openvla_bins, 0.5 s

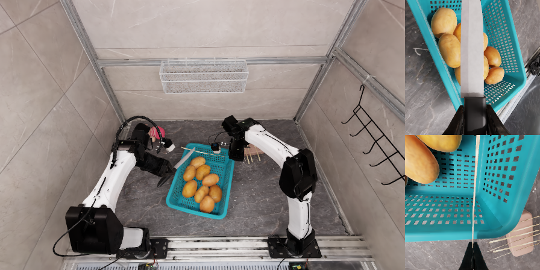R 153 110 889, -2 56 83, 16 -81 56, 1. L -134 153 764, 60 43 67, 71 9 -69, 24. Camera 883, -1 -65 -76

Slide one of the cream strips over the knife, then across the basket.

128 129 130 127 129 127 0 128 128 128 128 128 128 0
